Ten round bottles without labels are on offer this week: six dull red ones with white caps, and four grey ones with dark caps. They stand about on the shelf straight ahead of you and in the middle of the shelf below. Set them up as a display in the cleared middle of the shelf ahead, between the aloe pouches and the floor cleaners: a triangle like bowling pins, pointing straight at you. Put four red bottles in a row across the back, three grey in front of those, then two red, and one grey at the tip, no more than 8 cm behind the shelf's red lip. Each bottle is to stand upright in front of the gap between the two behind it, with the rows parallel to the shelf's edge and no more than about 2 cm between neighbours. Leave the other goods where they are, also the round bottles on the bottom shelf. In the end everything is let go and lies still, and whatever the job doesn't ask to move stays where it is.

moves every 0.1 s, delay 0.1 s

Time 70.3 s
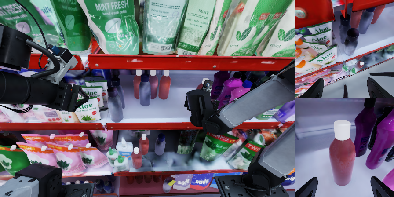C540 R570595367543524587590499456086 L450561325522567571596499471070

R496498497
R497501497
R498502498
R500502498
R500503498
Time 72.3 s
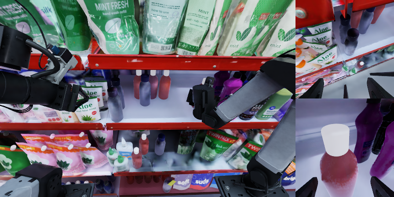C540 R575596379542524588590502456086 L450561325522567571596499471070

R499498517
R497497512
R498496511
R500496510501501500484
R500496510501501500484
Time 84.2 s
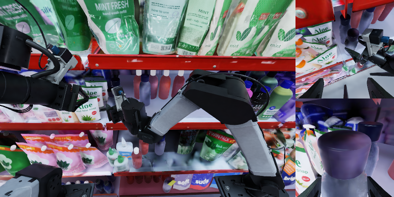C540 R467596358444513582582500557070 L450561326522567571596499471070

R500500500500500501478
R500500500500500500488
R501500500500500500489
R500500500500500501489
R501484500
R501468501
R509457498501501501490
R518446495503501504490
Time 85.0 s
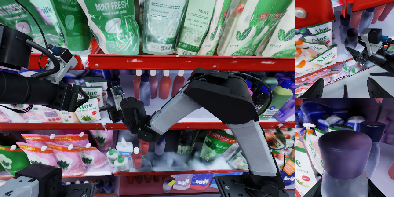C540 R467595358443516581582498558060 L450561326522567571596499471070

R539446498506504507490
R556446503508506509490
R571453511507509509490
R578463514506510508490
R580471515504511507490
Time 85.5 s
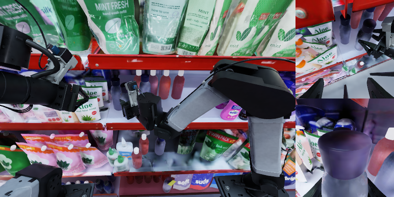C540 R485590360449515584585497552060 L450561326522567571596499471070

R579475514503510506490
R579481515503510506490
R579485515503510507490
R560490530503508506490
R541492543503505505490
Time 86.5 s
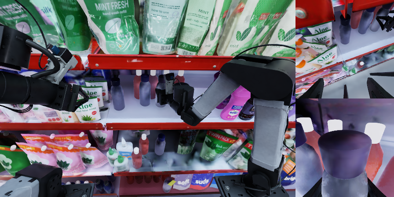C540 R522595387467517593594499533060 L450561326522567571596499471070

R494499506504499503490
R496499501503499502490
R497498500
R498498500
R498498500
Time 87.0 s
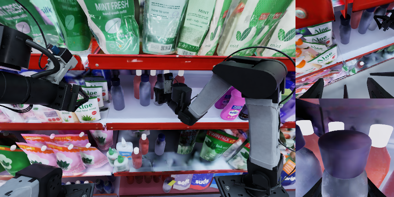C540 R521596389467513593594500534060 L450561326522567571596499471070

R498498500
R498498500
R498498500
R498498500
R498498500
R498498500
R498498500
R499498500
R499498499
R499498499
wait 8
R500499500500500501514
R500499500500500501510
R501499494500500500506
R504500489
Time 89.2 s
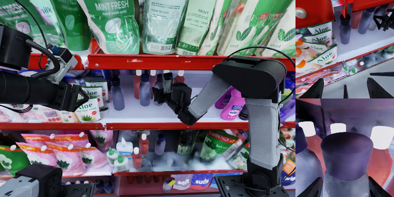C540 R520595389465512593594501535070 L450561326522567571596499471070

R512499479
R520500468499503499500
R517500446498500499508
R512500430498497499508
R479502439498488498513
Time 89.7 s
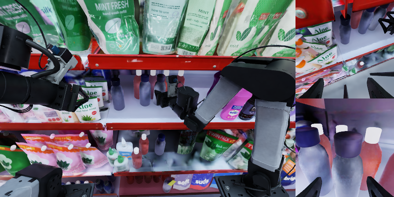C540 R523593377462511592593501538075 L450561326522567571596499471070

R451504457497481498509
R433507476497476497500
R422504487499473499500
R426508499499472498500
R432514505499472496500
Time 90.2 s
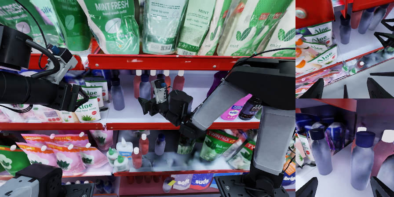C540 R501590364438510578579502562086 L450561326522567571596499471070

R447513509499476496500
R458511511500479497500
R479512509499487497500
R492514505499493496500
R499515501498497496500
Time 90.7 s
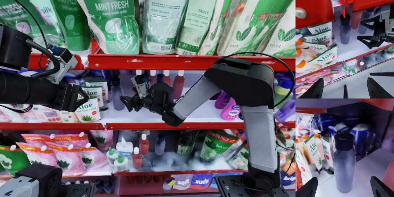C540 R481590367419509558559502581086 L450561326522567571596499471070

R502515502498499496500
R503515504498500496500
R504515505498501496500
R504512505499501497500
R502507503
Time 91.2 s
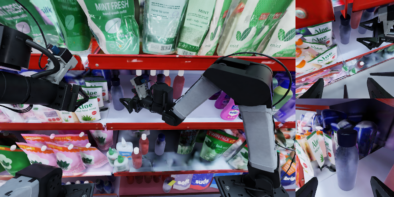C540 R481592367418512556556501583086 L450561326522567571596499471070

R501503501
hold
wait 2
R488502508
R476504515500500501500
R467505521
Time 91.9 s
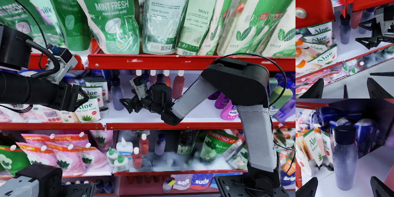C540 R478594370418513556557501582086 L450561326522567571596499471070

R465505520
R469502516
R475499512
R485499505
R491500499
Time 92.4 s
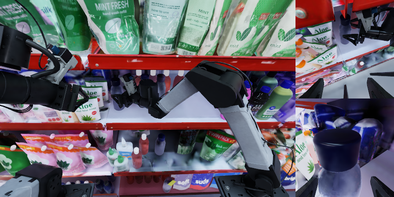C540 R467595379418512556557501582086 L450561326522567571596499471070

R495501496
R496501496
R496501496500500501484
R496501496500500501484
R496501496500500500492
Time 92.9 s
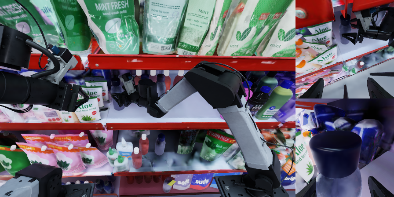C540 R467596378418513556556501583071 L450561326522567571596499471070

R498500498
R499498499
hold
hold
hold
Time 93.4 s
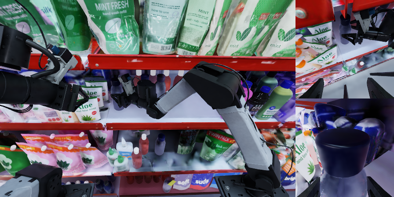C540 R466596378418513556557500582070 L450561326522567571596499471070

hold
hold
R499499500500500501478
R500498500500500501478
R500499500500500500488
R500499500500500500489
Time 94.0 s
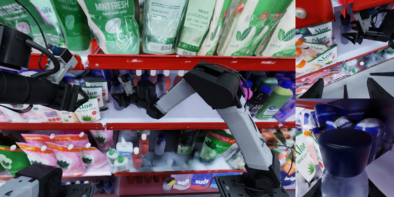C540 R466596378418513556557500582060 L450561326522567571596499471070

R500499500500500501489
R500483500
R500467500
R511456492
R522446483502502503490
R545447472504507506490
R561448467506512507490
R575455472506516508490
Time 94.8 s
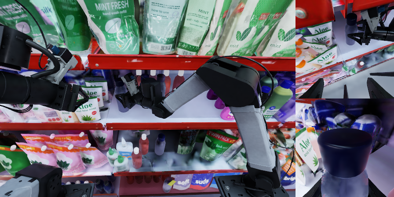C540 R475593372421520558559500580060 L450561326522567571596499471070

R582463480506519507490
R587471491504521506490
R590477498504522505490
R594479508504524505490
R594481511504525505490
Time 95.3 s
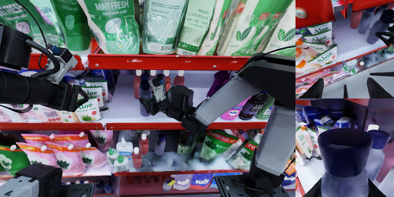C540 R506590363435518574575499566060 L450561326522567571596499471070

R594488512504524505490
R594494512504524505490
R577499530503521504490
R557500545503517503490
R520497550504509503490
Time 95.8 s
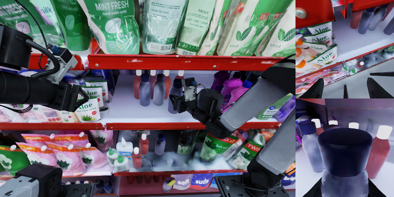C540 R541592372462517591592499538060 L450561326522567571596499471070

R490493549504501503490
R480485538506497504490
R486488528505497503490
R494495515504498503490
R498499509504499502490
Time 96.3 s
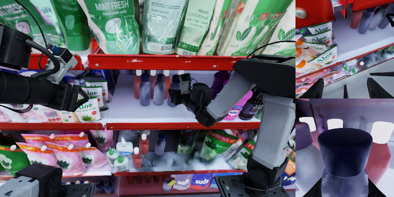C540 R540596388467516593594500534060 L450561326522567571596499471070

R501499504503499502490
R502499503
R503499502
R502498502
R502498502
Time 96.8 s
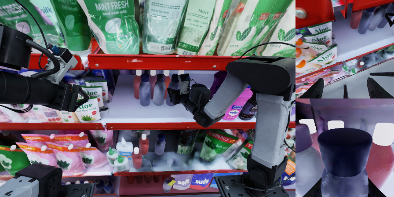C540 R539596389466513593594500534060 L450561326522567571596499471070

R502498502
R503498502
R502498502
R502499502
R502499501
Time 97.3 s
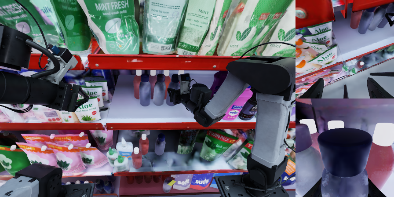C540 R539596389465513593594501535060 L450561326522567571596499471070

R502499501
R501499501
hold
R501499500500501500514
R501499500500501500510
R502499495500500500506
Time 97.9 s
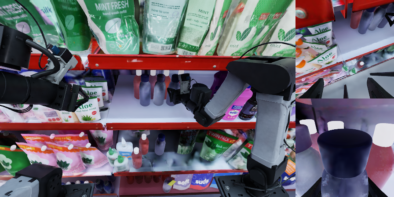C540 R539596389465512593593501536067 L450561326522567571596499471070

R503501488
R508502477
R513503467
R518499450
R519496437497501499500
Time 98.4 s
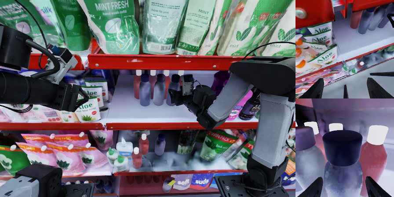C540 R542595384465511593594501535070 L450561326522567571596499471070

R498502429495502498506
R474510428494503498506
R462523432492504497500
R468530438492507497500
R476534442493509496500
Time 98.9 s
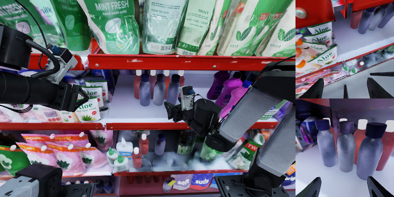C540 R531594357460515590591502540075 L450561326522567571596499471070

R479542444493508495500
R480547451494508495500
R478550458495507496500
R479558468495506497500
R481563475495505498500
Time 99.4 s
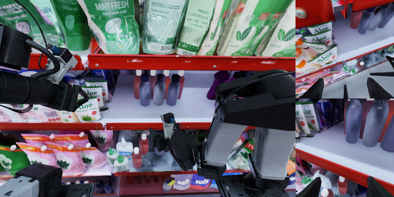C540 R514614333462526589592500540075 L450561326522567571596499471070

R483568481495504498500
R482569482495503499500
R484570483496501499500
R486572484497501498500
R490574485497500497500
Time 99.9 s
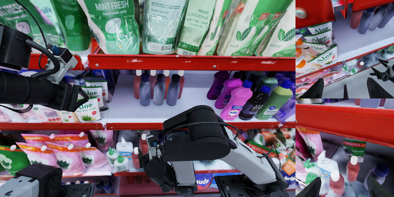C540 R504644327464532588593501538075 L450561326522567571596499471070

R491574485498499498500
R496569486499498497500
R500564487500497497500
R502550489501497497500
R504542490501496497500
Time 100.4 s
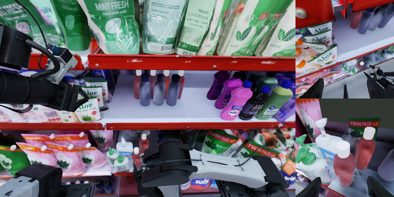C540 R498671324462533586592503539075 L450561326522567571596499471070

R505525491501497496500
R507515492501497495500
R506507492501497495500
R506506493501497494500
R507507492501497494500
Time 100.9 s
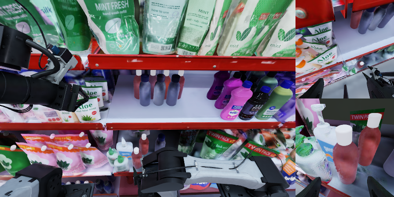C540 R498676323460532586592506540075 L450561326522567571596499471070

R507507492501497494500
R508507494501498494500
R507504497501499496500
R506502499500500497500
R505502500
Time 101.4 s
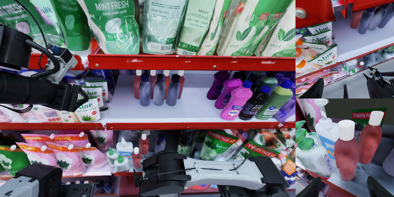C540 R499677322460533585591501542075 L450561326522567571596499471070

R503501500
hold
hold
hold
hold
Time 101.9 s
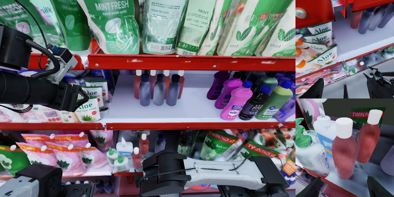C540 R500678322460534585591500542075 L450561326522567571596499471070

hold
R494501514
R488504529
R481505539
R479505544
R479504536
R481504528500496499500
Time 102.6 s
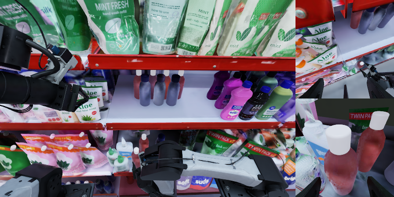C540 R496679333462533586592501540075 L450561326522567571596499471070

R487504517500496499500
R493504509500497499500
R495503505
R496502505
R496501505500499500495
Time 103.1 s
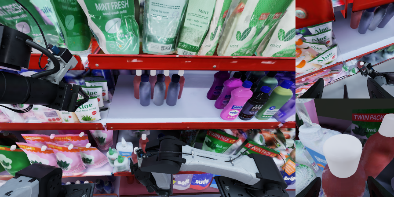C540 R492679337460534585591500542075 L450561326522567571596499471070

R496501505500499500495
R498501505
R499501503
hold
hold
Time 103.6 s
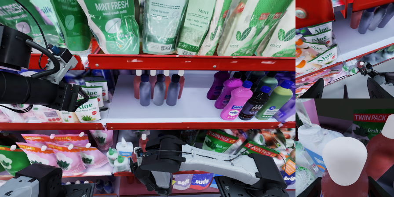C540 R491680338459534585590500543071 L450561326522567571596499471070

hold
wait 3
R500500500500501500477
R500500500500501501477
R500499500500500501489
R500499500500500501489
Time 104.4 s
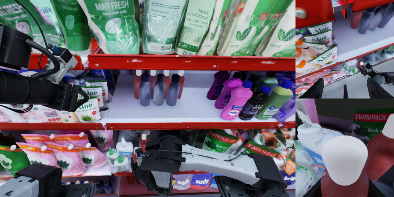C540 R491680338459534585590500543060 L450561326522567571596499471070

R500499500500500501489
R500488500
R500476500
R502462497
R499448496500502501490
R495427494501503504490
R491408493502504508490
R493397489504505511490
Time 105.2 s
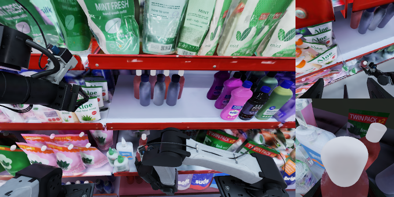C540 R499668336463542583590492544060 L450561326522567571596499471070

R497395486505505512490
R505398486506506511490
R511400487507507510490
R515400488509507511490
R517399489509507512490
